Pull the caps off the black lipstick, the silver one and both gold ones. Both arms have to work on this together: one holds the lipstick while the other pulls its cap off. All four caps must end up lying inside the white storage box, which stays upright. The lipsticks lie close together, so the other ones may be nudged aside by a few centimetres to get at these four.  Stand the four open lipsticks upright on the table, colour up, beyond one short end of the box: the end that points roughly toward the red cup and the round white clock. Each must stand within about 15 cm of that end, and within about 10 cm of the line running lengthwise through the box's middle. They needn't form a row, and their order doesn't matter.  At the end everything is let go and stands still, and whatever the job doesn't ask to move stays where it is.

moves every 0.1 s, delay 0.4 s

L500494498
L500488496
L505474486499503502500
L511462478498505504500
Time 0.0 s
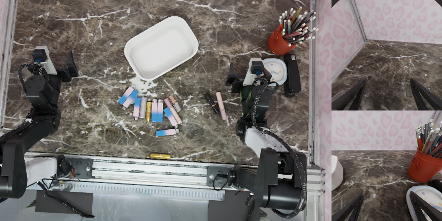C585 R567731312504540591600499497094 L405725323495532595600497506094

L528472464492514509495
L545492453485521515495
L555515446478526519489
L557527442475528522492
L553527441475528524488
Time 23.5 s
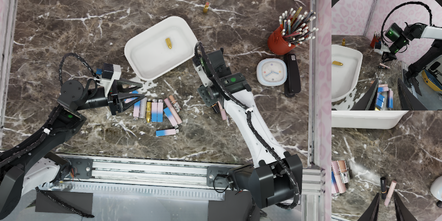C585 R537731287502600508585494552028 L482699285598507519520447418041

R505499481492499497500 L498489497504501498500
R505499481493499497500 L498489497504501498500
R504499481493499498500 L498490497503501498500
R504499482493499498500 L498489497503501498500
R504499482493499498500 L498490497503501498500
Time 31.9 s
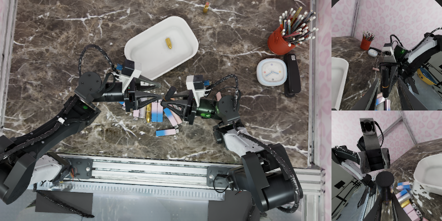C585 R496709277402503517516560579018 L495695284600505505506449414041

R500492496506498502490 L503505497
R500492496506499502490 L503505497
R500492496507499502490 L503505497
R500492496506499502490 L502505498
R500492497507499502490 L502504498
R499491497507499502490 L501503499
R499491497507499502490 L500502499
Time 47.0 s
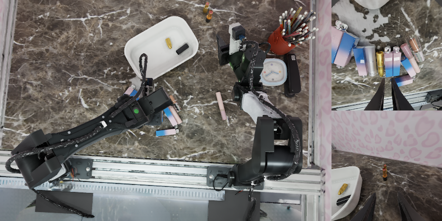C585 R547726337470538588595502531042 L486739270514599506599486495015

R499498498 L488503497499499506500
R499497498 L488503498499499506500
R499497499 L488503498499499506500
L489503498499499505500
L489503498500499505500
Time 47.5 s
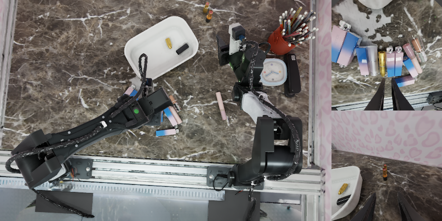C585 R547726337470538588595502531042 L485739270512599507599488495015

L489503498500499505500
L489503498499499505500
L488503498499500506500
L488503498499500506500
L489503498499500505500
L489503498499500505500
L489503498499500505500
L489503498499500505500
L488506499499499506500
L487509499498499507500
L486515500497499509500
L485519501497498510500
L487519501497498510507
L489517501497499509507
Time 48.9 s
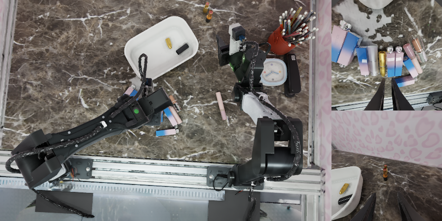C585 R547725337470537588595502532043 L485739270512599507599488496015

L490515502497499508500
L491516502498499508500
L489519500497499509500
L487521500497499509500
L487521499497499509500
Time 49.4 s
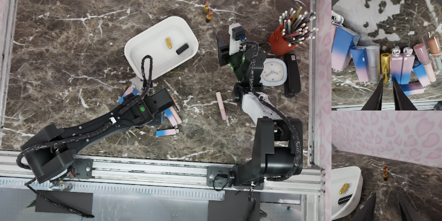C585 R547725337470537588595502532043 L483745269505600503600495496021

L487521499498499508500
L487521499498499508479
L487521499498499508479
L483521500498499509493
L478522499498499511500
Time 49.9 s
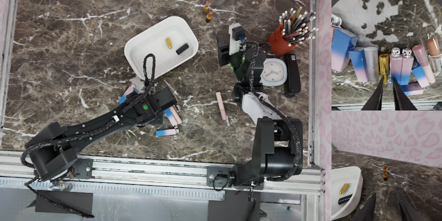C585 R547725337470537588595502532043 L484745270504600502600496496021

L477522498498498511500
L477522498498499511500
R496498497502498499500 L477515498498499511500
R492495494504495498500 L478507498498498511500
R481487486510490497500 L477487499497497509500
R472478481517485496500 L478466500498496506500
R458469474524478494500 L477447503497490494500
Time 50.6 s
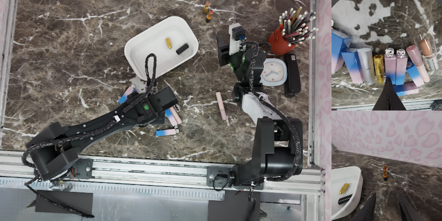C585 R547725337470537588595502532043 L486745270507600502600493495000

R450461470529474493500 L478431506497485481500
R446456468533471492500 L477428506495480472500
R445453466535470492500 L479437502493479468500
R446453464535470492500 L483449498491480467500
R446454461535470492500 L490453499491481465500
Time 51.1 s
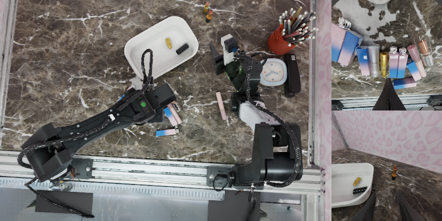C585 R539723328458530586589494546043 L484737271509600501600491500000

R446456459535470492500 L494448502493481462500
R446459458534470492500 L496444504494481460500
R447463457533470492500 L497441505495481459500
R448464457532470492500 L498440506495482459500
R449463459533471493500 L499443507496483461500
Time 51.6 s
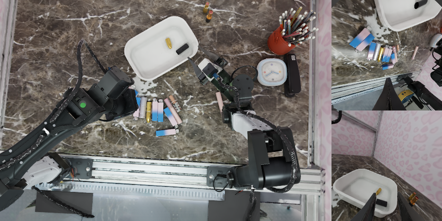C585 R518710315429506570565465568043 L475713275547588506583453529000

R449462461533471493500 L498446507496485463500
R450466464530473494500 L500456506497489471500
R451473467526474494500 L501464504498492477500
R453484477518479496500 L502475503499496485500
R456492486511483497500 L500485501500498491500
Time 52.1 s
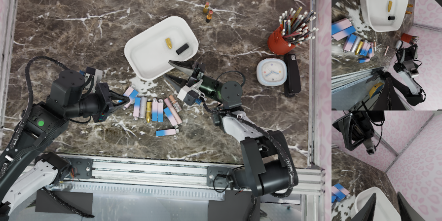C585 R497696299407493536531433568043 L471694278579558521543424549000

R465501495504489497500 L500489501501499495500
R472508502499493497500 L499492500501500496500
R483511506497497497500 L499494499501500497500
R490510507496499498500 L499494499502501497500
R494509508496500498500 L498495499502501498500
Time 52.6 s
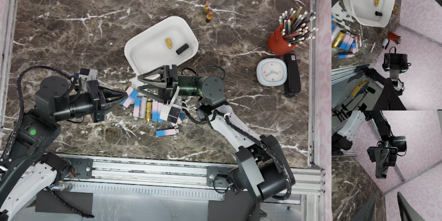C585 R478684286401490502510413548043 L471685280587541528521419555000

R494508508496500499500 L498495499502501498500
R494508508496501499500 L498495499
R494507508496501499500 L498495499
R495505508497501499500 L498495499
R495505508497501499500 L498495499
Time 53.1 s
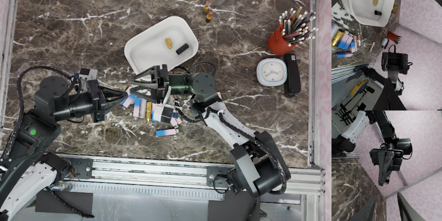C585 R473684285400491496506412547043 L471685280587540527520419556000

R495505508497501499500 L498495499
R495505508497501499500 L499495499
R495505508497501499500 L499496498
R495505507497501499500 L500498499
R496505504
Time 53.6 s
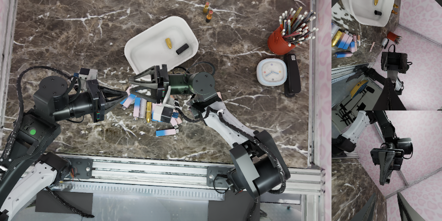C585 R473685285400491496506412548043 L471685280587540527520419556000

R498503503
R499501503
R499501503
R499501503
R499501503
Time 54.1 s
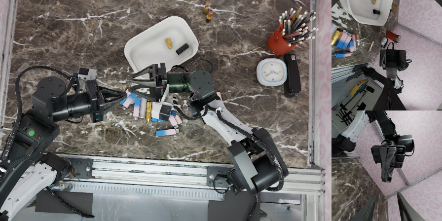C585 R472686286400492496505413549043 L471684280588539527519418555000

R499501503
R499501503
R499501503
R499501502
R500500502
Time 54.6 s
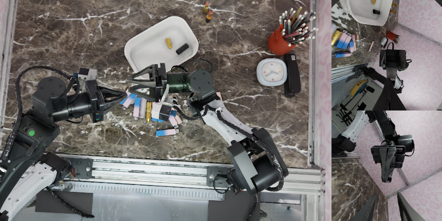C585 R472686286400492496505413549043 L471684280588539528519418554000

hold
hold
R506500501 L501504499501501502514
R512500501 L502508498501502505506
R527503504497502501500 L505518496503506512500
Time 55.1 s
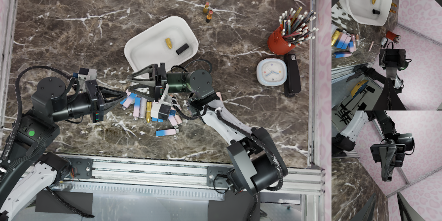C585 R472686287400492497505414550043 L471684280588538528519418554000

R541505506495504501500 L507529494503509519500
R545509513487511502500 L510540492505513527505
R540507517482516503500 L511545491508516532505
R530502520478521505500 L509549490510517535506
R525499526477525506500 L507552490510518537500
R523501531475528506500 L504553490511517538500
